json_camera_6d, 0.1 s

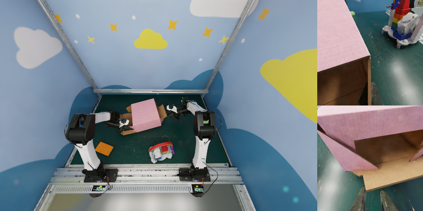R 81 87 846, -86 32 40, 1 -77 64, 20. L -210 185 785, 93 30 20, -12 78 -62, 3. Camera 800, 2 -63 -78
{"right": {"position": [0.081, 0.087, 0.846], "rotation": [-0.510, -0.553, -0.659, 0.007, -0.769, 0.640], "gripper": 0.020}, "left": {"position": [-0.210, 0.185, 0.785], "rotation": [0.340, -0.554, -0.760, -0.119, 0.776, -0.619], "gripper": 0.003}}

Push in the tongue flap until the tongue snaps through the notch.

{"right": {"position": [0.025, 0.073, 0.812], "rotation": [-0.383, -0.571, -0.726, -0.028, -0.779, 0.627], "gripper": 0.021}, "left": {"position": [-0.208, 0.190, 0.789], "rotation": [0.366, -0.531, -0.764, -0.136, 0.782, -0.609], "gripper": 0.000}}
